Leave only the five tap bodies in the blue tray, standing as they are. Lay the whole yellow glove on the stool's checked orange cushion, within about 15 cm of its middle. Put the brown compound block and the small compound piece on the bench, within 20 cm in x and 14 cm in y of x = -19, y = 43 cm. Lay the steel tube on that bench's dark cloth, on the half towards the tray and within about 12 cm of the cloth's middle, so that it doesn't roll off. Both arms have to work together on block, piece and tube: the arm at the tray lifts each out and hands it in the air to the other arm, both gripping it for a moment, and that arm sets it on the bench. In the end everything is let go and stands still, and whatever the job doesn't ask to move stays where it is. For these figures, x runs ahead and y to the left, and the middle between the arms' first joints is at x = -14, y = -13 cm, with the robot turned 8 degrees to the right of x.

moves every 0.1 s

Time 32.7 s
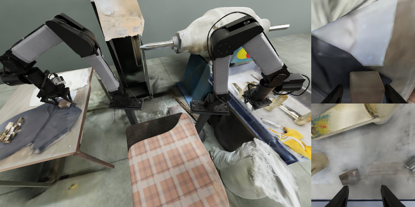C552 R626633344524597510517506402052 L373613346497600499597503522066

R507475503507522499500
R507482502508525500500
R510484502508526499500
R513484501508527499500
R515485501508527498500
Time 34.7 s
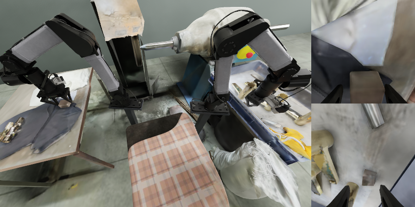C552 R629630346520597514413524456049 L373613346497600499597503522066

R502496510507510502500
R501496510507509502500
R499497510507508503500
R498498510506506503500
R498498510505504502500
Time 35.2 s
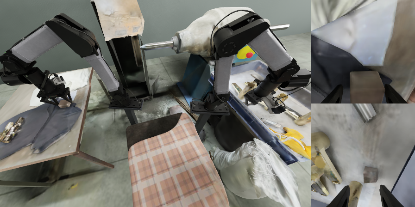C552 R628629347519597516409524467049 L373613346497600499597503522066

R499498508504502502500
R499498507504501501500
R500498506504500501500
R500498506503500501500
R500498506503500501500
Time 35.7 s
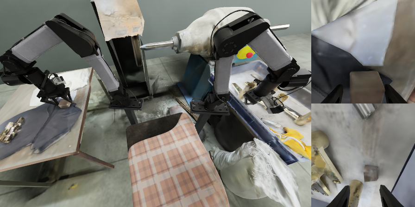C552 R628629348519597518408523470049 L373613346497600499597503522066

R500498505
R501498504
R502498502
R503498501
R503498500
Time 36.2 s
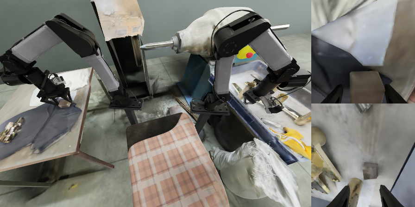C552 R627630349517597520407523470049 L373613346497600499597503522066

R503497499
R503498499
R502498499
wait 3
R499503500500499501500
R499506500500498503500
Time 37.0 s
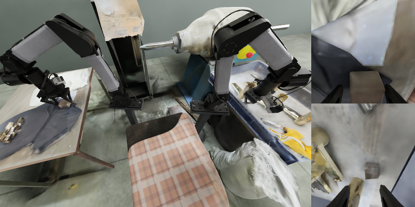C552 R628629349517597520407523470049 L373613346497600499597503522066

R496514501500495507500
R495519502500494510500
R496515501500493507500
R497513501500494506500
R499511501500494506500
